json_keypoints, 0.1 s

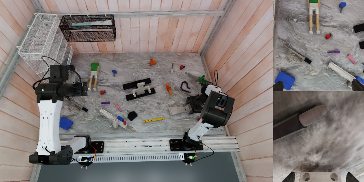R 234 -365 19, -5 33 -94, -99 -10 1, 70. L 247 301 303, 53 0 -85, -1 -100 0, 92. Camera -148 -5 966, 49 0 -87, -2 -100 -1
{"right": {"points": [239.9, -404.3, 131.9, 279.0, -360.1, 18.1, 189.4, -369.4, 19.3]}, "left": {"points": [183.4, 301.8, 404.9, 246.6, 245.5, 303.1, 247.4, 357.3, 303.2]}}

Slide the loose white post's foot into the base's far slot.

{"right": {"points": [240.0, -404.2, 131.9, 276.6, -360.3, 18.1, 191.8, -369.3, 19.3]}, "left": {"points": [183.4, 302.0, 404.8, 246.6, 245.5, 303.1, 247.4, 357.3, 303.0]}}
